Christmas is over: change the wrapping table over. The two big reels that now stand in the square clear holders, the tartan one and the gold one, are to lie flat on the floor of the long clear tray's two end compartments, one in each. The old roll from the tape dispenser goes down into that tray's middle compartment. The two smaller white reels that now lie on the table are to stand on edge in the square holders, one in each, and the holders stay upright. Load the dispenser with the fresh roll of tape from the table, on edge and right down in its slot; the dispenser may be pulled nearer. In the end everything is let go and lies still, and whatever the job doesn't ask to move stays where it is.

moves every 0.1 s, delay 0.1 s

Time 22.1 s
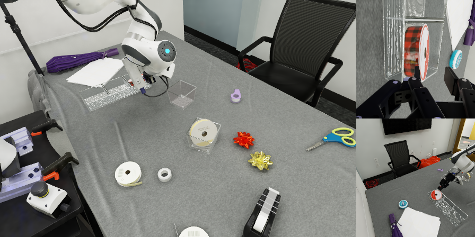C543 R449632477457564564463423552039e403510387

R481491509483501492500
R481502513482501490500
R486515509486502493500
R493525502491502495500
R499531496494503497500
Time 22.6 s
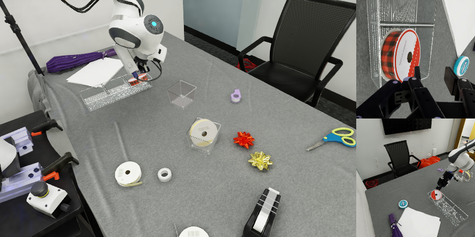C543 R442630482463576553456435562039e396504391

R504534493496503498500
R506535495497502499500
R505535499
R505528501
R507520504
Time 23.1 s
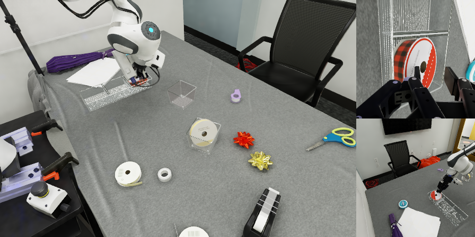C543 R441638479464578551457438565039e397506393

R508514506
R509510507
R508510506
R508510506
R506510505
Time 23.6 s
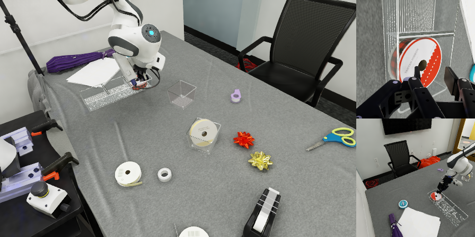C543 R442640479465579551457438566039e398507393

R503508505
R501505504
R500501502
hold
R500497499
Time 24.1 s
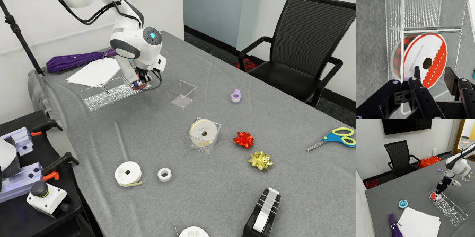C543 R443642481465579551456438565039e399509394

R500497498
R500498498
R499498498
R499498498
R498498499
R498498499
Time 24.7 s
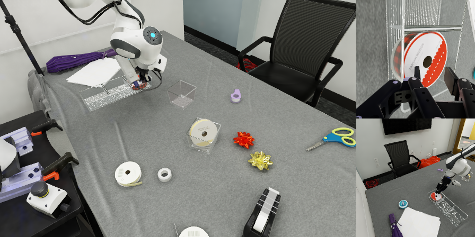C543 R444642481465579551456438565039e399509394

R498498499
R498499498
R498499498
R499491498
R499483497
R500468495
R500455492
R501446478498502504540
R501442465497505506540
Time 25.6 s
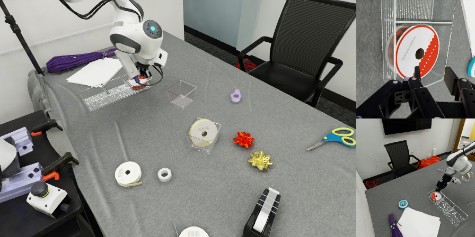C543 R446633481466579552455438565042e397505391

R502458441494510510540
R501475422492514514536
R500492409490516517526
R499502406489517519517
R499506408489518519507
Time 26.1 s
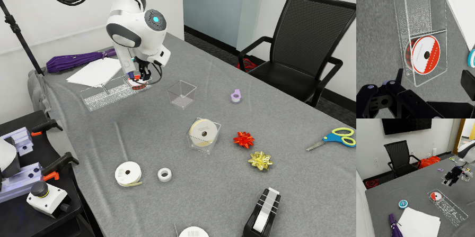C543 R450624455463578550475439575088e393496381

R499506412489518519500
R499506415489518519500
R500505416488518519500
R501505417488518518500
R503506418488518518500
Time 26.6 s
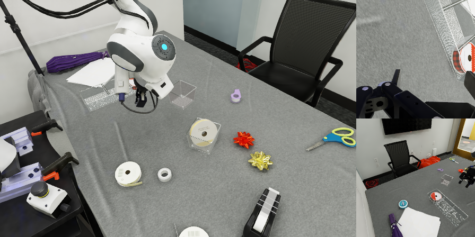C543 R452628420457577548505449586087e396494372

R504508418488518518500
R505512419488518518500
R507515419488518519500
R510518419488518519500
R514520419487517519500
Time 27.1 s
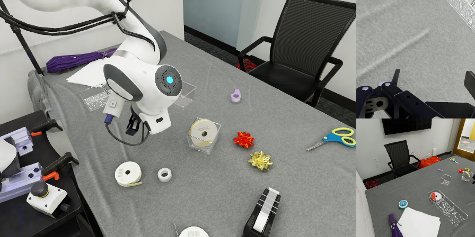C543 R453632387453575547534466588087e400497363

R516522419487517518500
R516522424487515517500
R516522428488514517500
R515520439489512515500
R514518448490510514500
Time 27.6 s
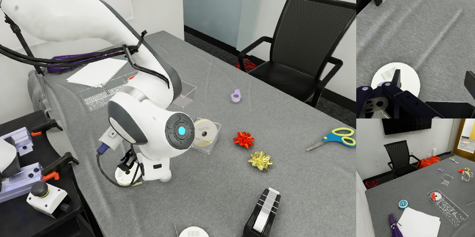C543 R455638357449573546556487582087e408505356

R513515460492508511500
R512512470494506509500
R510507482496503507500
R508504491497502505500
R507501496498501504500
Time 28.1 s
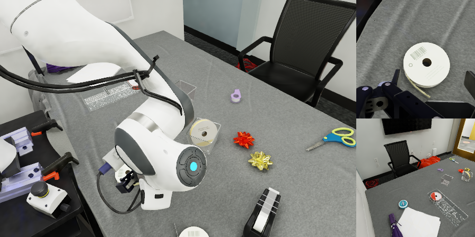C543 R457643346446571546562497578087e413513352

R506500498498500503500
R505499499498500503500
R505500499499500503500
R504501499
R503502499
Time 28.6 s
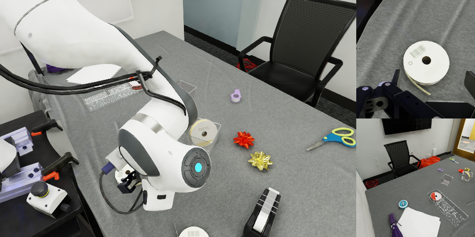C543 R459642346445570545563499578087e413514352

R501502499
hold
hold
hold
hold
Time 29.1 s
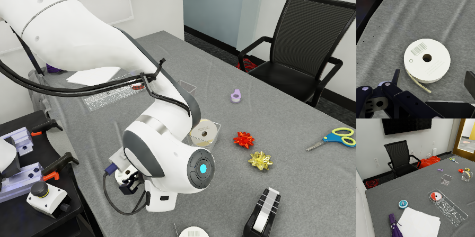C543 R459643345444570544562500578087e415516352

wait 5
R498510504501500497500
R496521507502499495500
R493529509502499496500
R490536511501499496500
R488532512
R488526512500500497500
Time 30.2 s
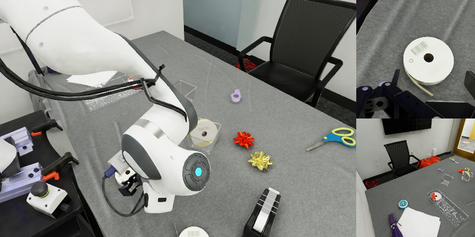C543 R456649347444570544562500578087e415517353

R487518513
R487513513500500497500
R487511513500500498500
R487509513500501499500
R491506510
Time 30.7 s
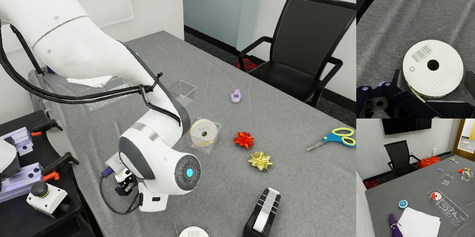C543 R451654350443569544562502578087e416518355

R495504507
R498503505500501497500
R499502504500501497500
R499501504500501497500
R499499503
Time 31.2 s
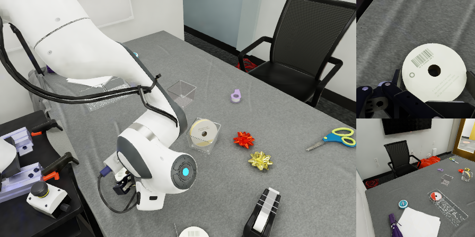C543 R450655352444570544563502578087e415518355

R499498502
hold
hold
hold
R501502499
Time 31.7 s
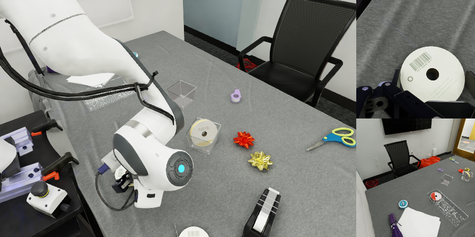C543 R450654352445571544563501577087e414516356

R501502499
R501502499
R501502499
R501502499
R501502499
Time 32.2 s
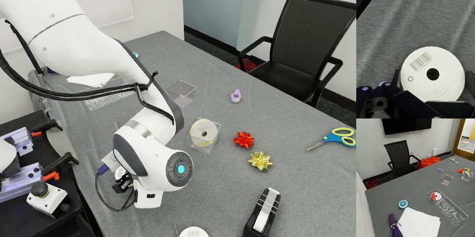C543 R450654352445571544563500578087e414516355

R501502500
R501502500
R501502500
R501502499
R501502499
R501502499500500500460
R501502499500500500460
R501501499500500500460
R501502499500500500460
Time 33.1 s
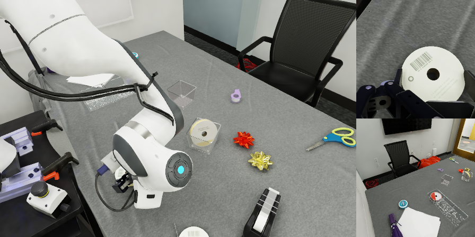C543 R450654352445571545563500578083e414516355

R501502499500500500460
R501501499500500500460
R501492499
R501483499
R502467501
R502451503500499499490
R506442517500497492490
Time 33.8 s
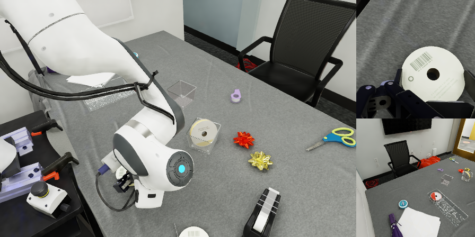C543 R452652352446571545563499578083e412513356

R509438530498496486490
R512442549497493478490
R513450564496492471490
R514457575495490467490
R512461578495490466490
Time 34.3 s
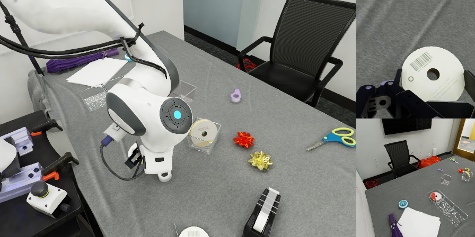C543 R465636368466585539555484582083e402499362

R511464576494489465490
R512466572493489465490
R513468569492488465490
R514469567491488466490
R516471567489487466490
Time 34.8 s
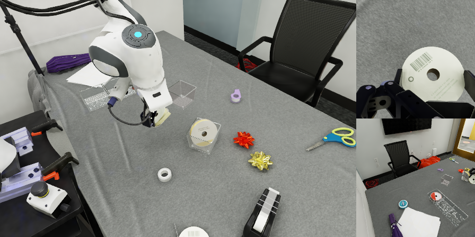C543 R477626398505596528532472590083e387488372

R518473566488487466490
R520476566486487467490
R522478566485487468490
R525483565484489469490
R528487564483490469490
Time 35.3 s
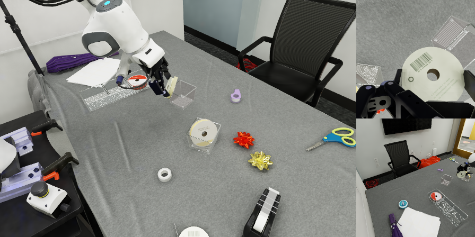C543 R487617424542589517505479598083e381490386

R530491560483492471490
R533493557484493473490
R530504546487494477490
R528514534489496481490
R522521517493499488490
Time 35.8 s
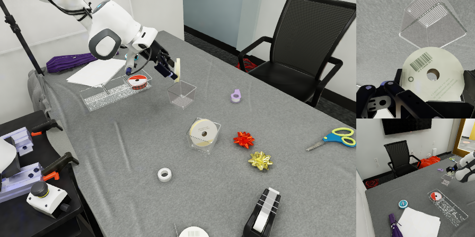C543 R494618445565575509491496600083e374503411

R517522507496500492490
R512511502498501495490
R508501502500501497490
R506494503
R504490503
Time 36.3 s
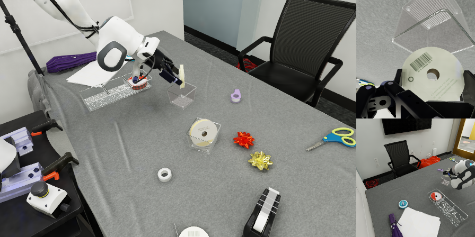C543 R497625446570572505491502600083e374513420

R503490502
R502492501
R500493501
R498495501
R497497501
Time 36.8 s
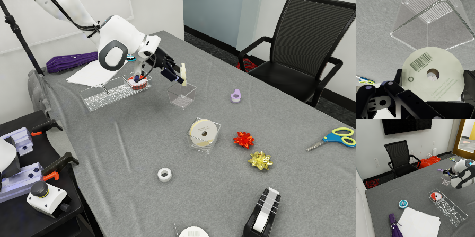C543 R499624446571571505492501600083e374514420

R496497501
R496498501
R497498501
R497499499
R497500498
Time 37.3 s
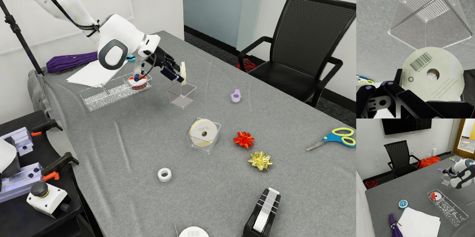C543 R499623447571570506491500600083e374513420

R497501497
R497501497
R498501498
hold
hold
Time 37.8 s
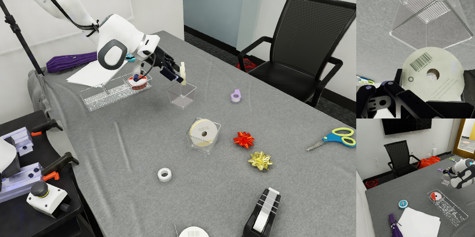C543 R498623446570571506492500600083e374513420

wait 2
R503510503502501499490
R505521505504502498490
R505531505503501498490
R505540503
R507540502
R509536503500500498490
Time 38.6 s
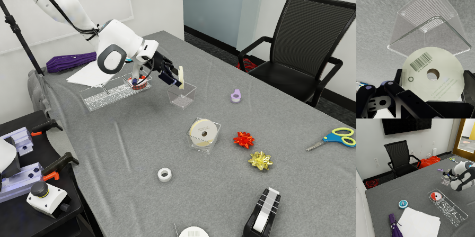C543 R496630446570571506493498600083e375516420

R510531503499499499490
R509526503498498499490
R509519504
R509515505
R510511506
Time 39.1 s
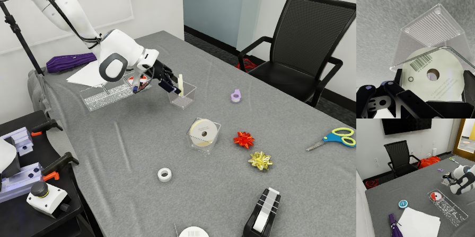C543 R495637445570572504493501600083e377521422

R510510506
R510509506
R510509505
R509509504
R507507502
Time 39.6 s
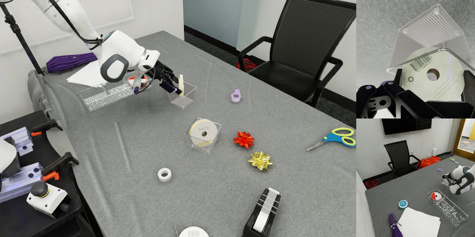C543 R497638446570571505492500600083e378522422

R504504502
R501501501
hold
R498498501
R498498500
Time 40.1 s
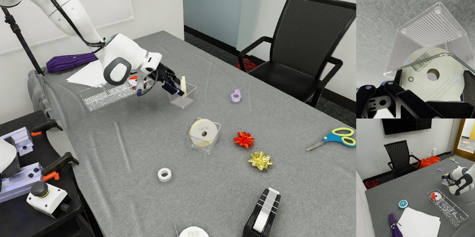C543 R498639447571570506491501600083e380525423

R498498500
R498498500
R498498500
R498498500
R498498500
R498498500
R498498500501501501514
R498499500501501501505
R497499499500501501505
R497500498
R497501498
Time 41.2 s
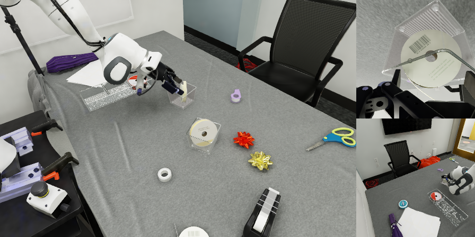C543 R498639447571570506492500600087e379524423

R497502497
R497502497
R498501497
R498501498
hold
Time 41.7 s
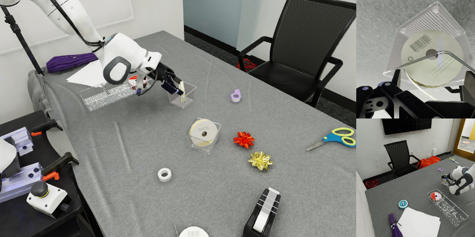C543 R498639447570571506492500600087e379524423

hold
hold
hold
hold
hold
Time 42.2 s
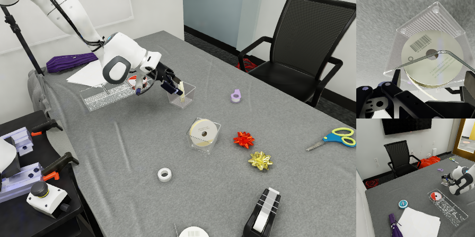C543 R497639447570571505492500600087e379523423

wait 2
R500493499
R498485500
R494471500
R490459501
R489448492498498504460
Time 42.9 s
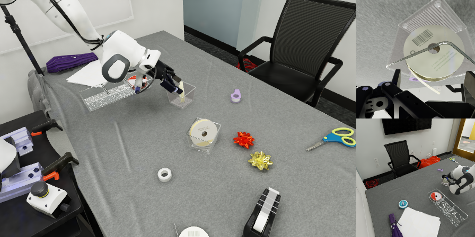C543 R497634446571570504493501600087e376520422

R489442482495498508460
R498455461490497515462
R507468445486496521472
R516482433483494526482
R524489427481493527492
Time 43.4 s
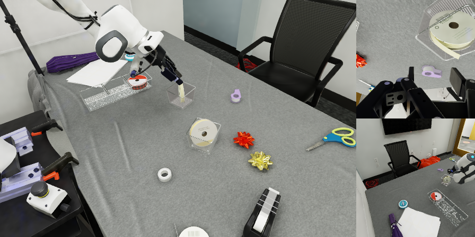C543 R497621432556583494493512599045e373507415

R530491429481492527500
R535491434482491525500
R536491444484491522500
R535493451486492520500
R533496461488492517500
